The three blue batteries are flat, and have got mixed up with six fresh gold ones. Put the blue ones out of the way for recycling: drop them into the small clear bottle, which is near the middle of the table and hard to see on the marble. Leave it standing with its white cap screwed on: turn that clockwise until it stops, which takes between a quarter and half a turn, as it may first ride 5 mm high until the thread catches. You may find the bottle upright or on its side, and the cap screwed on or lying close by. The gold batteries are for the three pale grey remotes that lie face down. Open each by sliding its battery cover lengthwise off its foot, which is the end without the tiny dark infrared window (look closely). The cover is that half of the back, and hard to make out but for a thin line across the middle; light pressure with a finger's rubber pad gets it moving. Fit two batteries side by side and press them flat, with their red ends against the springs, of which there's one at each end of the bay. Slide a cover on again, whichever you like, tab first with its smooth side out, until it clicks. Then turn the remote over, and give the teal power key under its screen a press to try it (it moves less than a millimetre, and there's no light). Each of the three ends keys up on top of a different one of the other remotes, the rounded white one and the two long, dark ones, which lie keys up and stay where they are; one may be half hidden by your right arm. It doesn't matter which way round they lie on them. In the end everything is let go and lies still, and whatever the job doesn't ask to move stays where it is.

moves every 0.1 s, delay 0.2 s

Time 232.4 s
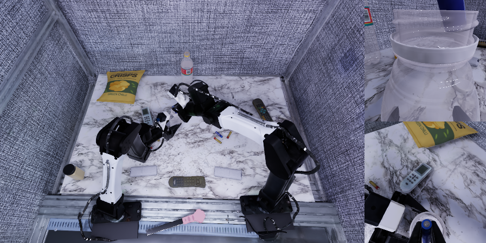C559 R487677371431556546555499584009 L489705371577508564564501423053

R497493504504501505492
R497492504504501505492
R497492504503501504492
R497491504503501504492
R498491503503501503492
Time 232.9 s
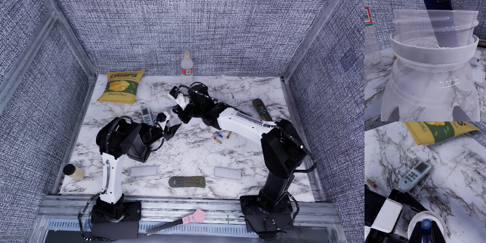C559 R487679371431556546555499584009 L489705371577508564564501423053

R499493502502501502492
R500496500
R500497499
R501498499
hold
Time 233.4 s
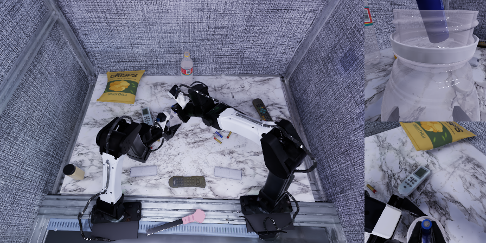C559 R486677372430553548555499583009 L489705371577508564564501423053

R501498499
R501498499
R501498500
R501498499
R501498499
R500498499
R500498500
R500498500
R500498500
R500498500
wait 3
R500499500500499500514
R500499500500499501510
R500499500501500501507
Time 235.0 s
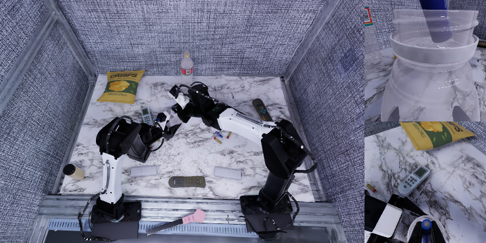C559 R487677372430553548556499583010 L489705371577508564564501423053

hold
hold
hold
hold
hold
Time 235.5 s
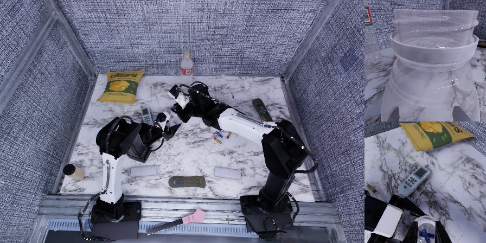C559 R487677372430552548556499583018 L489705371577508564564501423053

hold
R507497496
R514495492
R533490482499500499500
R549485475498500498500
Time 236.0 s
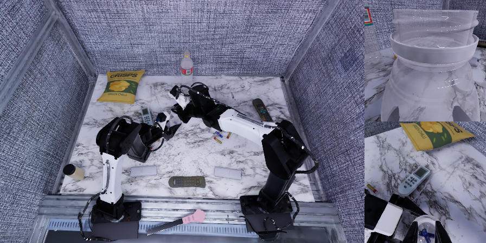C559 R487677371429552548556499583018 L489705371577508564564501423053

R560498476491501488500
R563515481484502479500
R556540487476503469500
R553556489469503463500
R552561491467504459500
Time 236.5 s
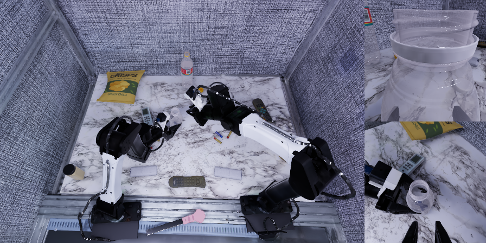C559 R506671364436559549559498581018 L489705371577508564564501423053

R556566491465505457500
R560566487464506456507
R563562485465506456507
R562556483466505458500
R562552483467505459500
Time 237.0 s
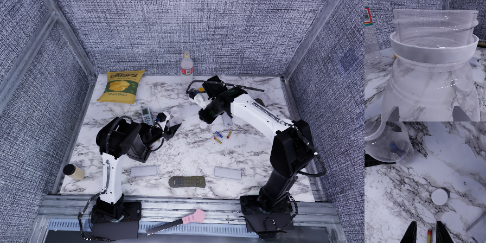C559 R522690366476595522565499576024 L489705371577508564564501423053

R552548483472504467500
R543544482477502473500
R530538482483501482500
R520533487489500489500
R514526490492500493500
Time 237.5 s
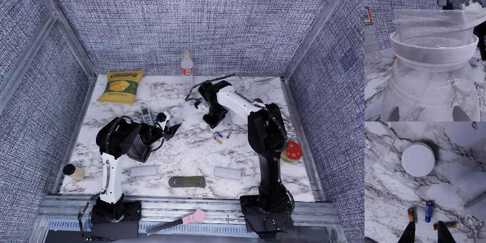C559 R536708364509600496569497573024 L489705371577508564564501423053

R513525490492501494500
R511520491492501494500
R512518490492501494500
R512515489492500494500
R512513489492500494500
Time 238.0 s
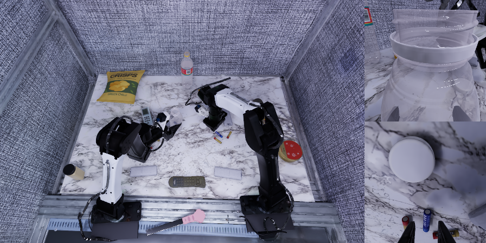C559 R536712364510599496568496573024 L489705371577508564564501423053

R512513488492500494500
R512512488491501494500
R512511488492501495500
R510506490494501496500
R506500494497500498500
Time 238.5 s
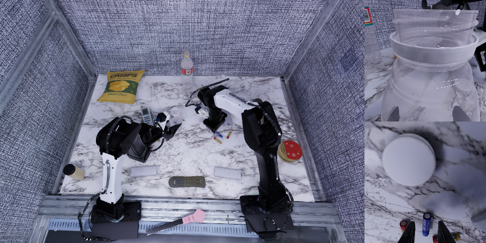C559 R538716363513599491569497573024 L489705371577508564564501423053

R502499497
R500499498
hold
hold
hold
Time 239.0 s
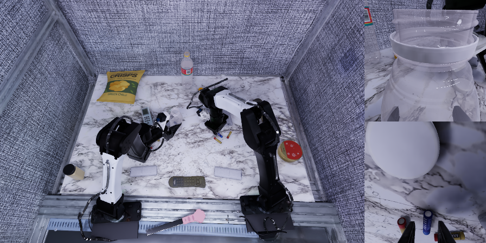C559 R539716361515598488569498572024 L489705371577508564564501423053

R500501501500501500500
R501502501500502500500
R502505501
R502507501500503500500
R502509501
R500511502
R499509503
R498507504
R498505504
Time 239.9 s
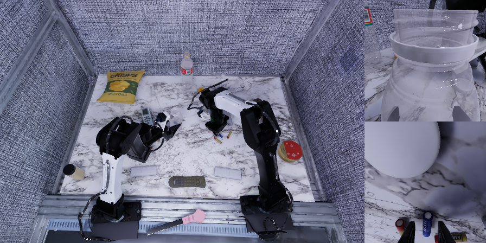C559 R540718361516598487570499572024 L489705371577508564564501423053

R498504504
R498504503
R498504503
R499503503
R499502502
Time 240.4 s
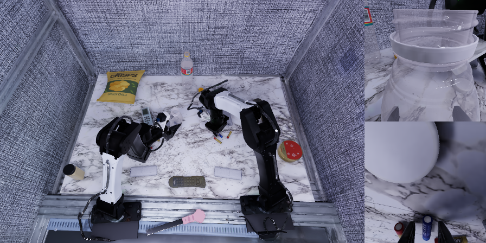C559 R540719361515598488570498571024 L489705371577508564564501423053

hold
hold
hold
hold
R500500499500500500475
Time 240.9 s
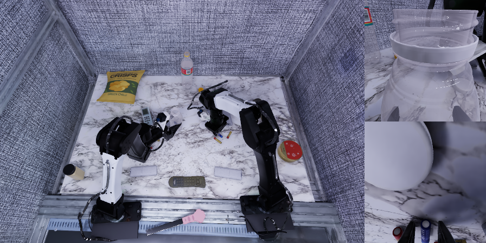C559 R540719362515598488571498571024 L489705371577508564564501423053

R500500500500500500475
R500500500500500500492
R500500500500500500492
R500500500500500500492
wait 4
R500490500
R500481499
R497459500502499503492
R493438501505499506492
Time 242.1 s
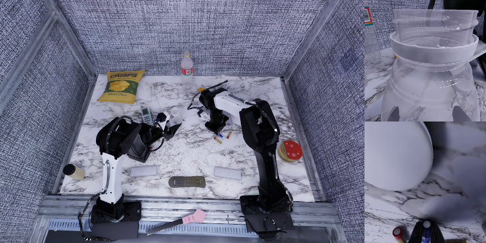C559 R540719362515598488571498571009 L489705371577508564564501423053

R481423504514496517492
R471415505521494527492
R463418504526492534492
R457427506528490538492
R452435509529489539492
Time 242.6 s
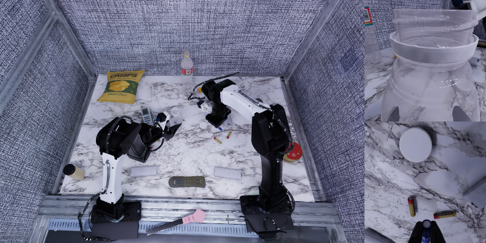C559 R535696363498600504570499571009 L489705371577508564564501423053

R447435513531488541492
R440430516533488542492
R434423517536488543492
R426423518534489541492
R421425517532490538492
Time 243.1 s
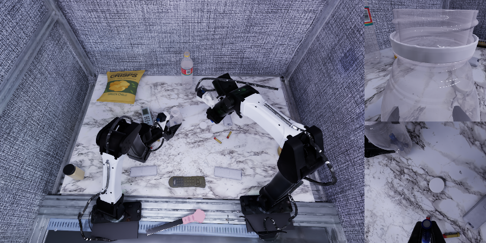C559 R522678364457584533563502577009 L489705371577508564564501423053

R418438518524493530492
R418450517518495522492
R432469516512497515492
R450480515509500510492
R472488512508502508492
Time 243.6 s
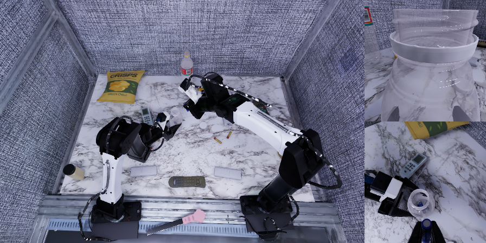C559 R494667369432560542554501584009 L489705371577508564564501423053

R482489511509502508492
R486491509509501508492
R488499506508500507492
R489505504507500506492
R489506503507500505492
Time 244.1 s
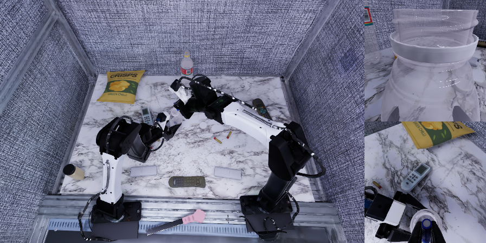C559 R489671371432558545556501583009 L489705371577508564564501423053

R489503504507500505492
R491508502505500504492
R493507501503500502492
R494504500502500502492
R494493501504500503492
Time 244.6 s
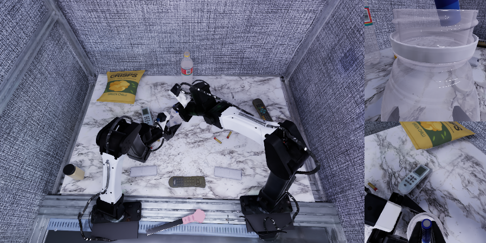C559 R488678372431555546556500583009 L490705371577508563564501423053

R494489501504500503492
R493487502505500504492
R493486502505500504492
R493487502505500504492
R494489501504499503492
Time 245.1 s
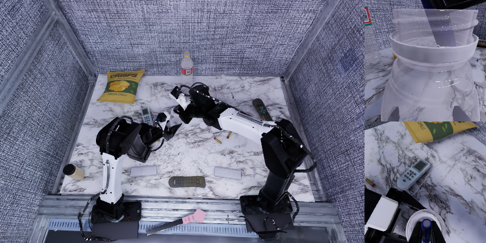C559 R488680372431556546556500583009 L490705371577508563564501423053

R497492501502499502492
R499494500
R500495500
R500496500
R500496500
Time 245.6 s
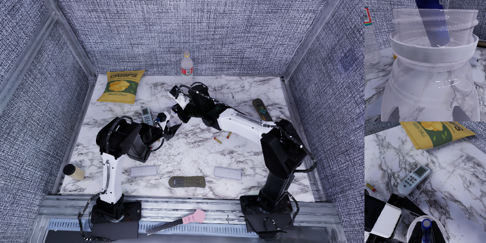C559 R487678372430553548556499583009 L490705371577508564564501423053

R500496501
R500496501
R500496501
R500496501
R500496501
R500496501
R500497500
R501498500
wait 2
R500499499500500500514
R500499499500500500510
R500499499500500500507
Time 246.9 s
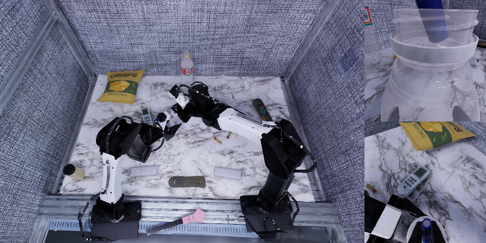C559 R487677372430553548556499583010 L490705371577508564564501423053

hold
hold
hold
hold
hold
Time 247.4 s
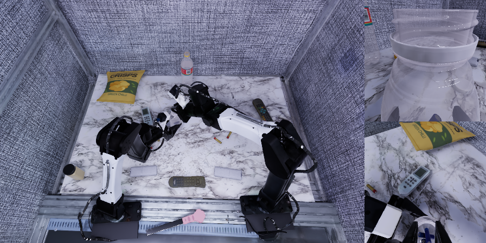C559 R487677372430553548556499583018 L490705371577508564564501423053

hold
R508497496
R516495491
R539492479498501498500
R558495470495502494500
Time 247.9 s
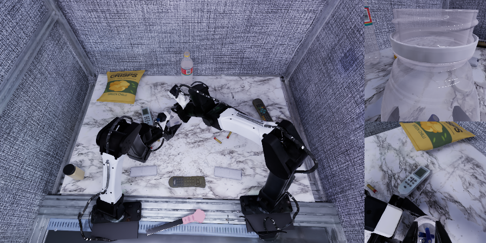C559 R488675371429552548556499583018 L490705371577508564564501423053

R561515480486506484500
R554535492477509474500
R542560502468511466500
R540575506463513461500
R543583506461514458500
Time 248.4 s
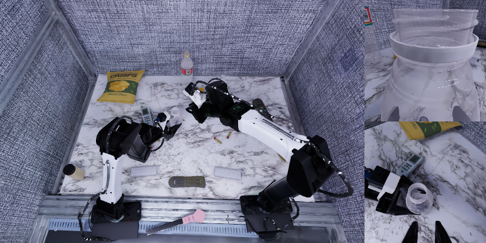C559 R505670367440565547562501578018 L490705371577508564564501423053

R547582502460515457500
R547576499463515459540
R547572495465515462540
R541569489472512470522
R534566485478509477500
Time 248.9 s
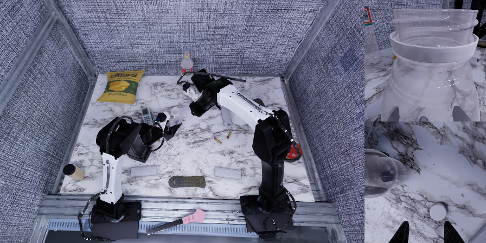C559 R514693376481596520575501566057 L490705371577508564564501423053

R526556484485505484500
R517549488490503490500
R514538490493502492500
R511532492494502494500
R510526493494502494500
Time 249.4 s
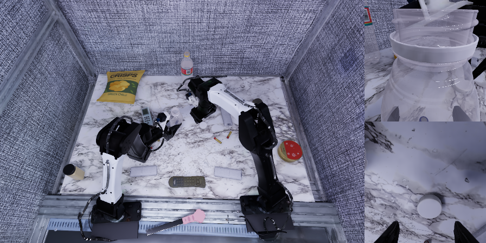C559 R520706375495600508578499562059 L490705371577508564564501423053

R510525492494502494500
R511525491493502494500
R511525491493502494500
R510522491494502495500
R508514494495501496500
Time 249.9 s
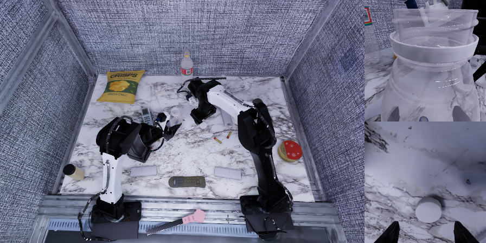C559 R520709375496600507579498562059 L490705371577508564564501423053

R504504497
R501498500
R500496500
R499496501
R499496502
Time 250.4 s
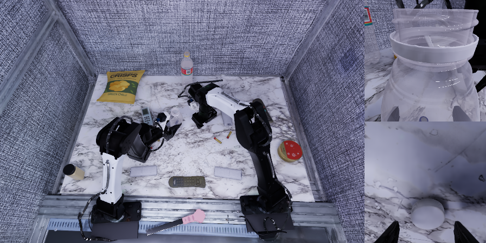C559 R523715372501600502579498561059 L490705371577508564564501423053

R499496502
R499498501
hold
hold
hold
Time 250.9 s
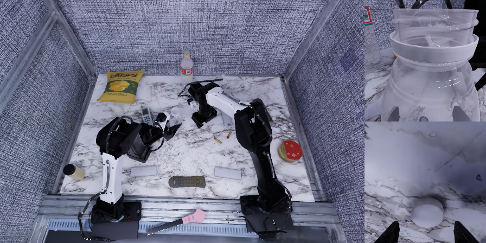C559 R523714373501600502580498561059 L490705371577508564564501423053

R500502501
R500505501
R500509501
R500513501
R500515501
R501518499
R501516499
R501513498
R501510499
R501509498
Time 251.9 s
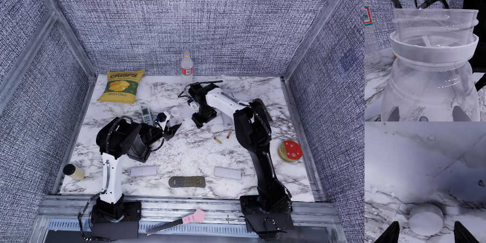C559 R522716373500600503580498561059 L490705371577508564564501423053

R501508498
R501508497
R501507498
R501505499
R500503500
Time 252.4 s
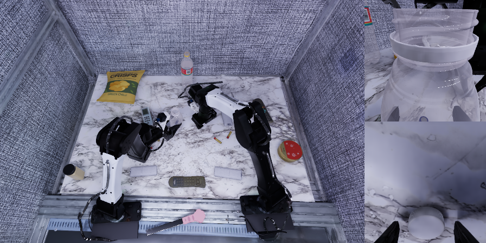C559 R523718373501600502580498561059 L490705371577508564564501423053

hold
hold
hold
R500500500500500500467
R500500499500500500467
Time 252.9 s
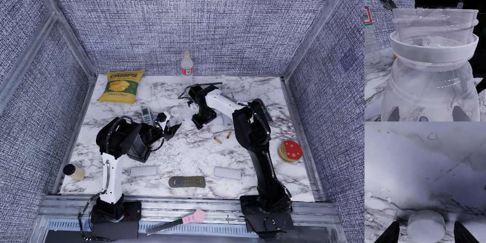C559 R523719373501600502580498561059 L490705371577508564564501423053

R500500499500500500483
R500500499500500500488
R500499499500500500488
R500499499500500500488
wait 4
R500491499
R500483499
R501462498500499500490
R501441497
R502425493502488502490
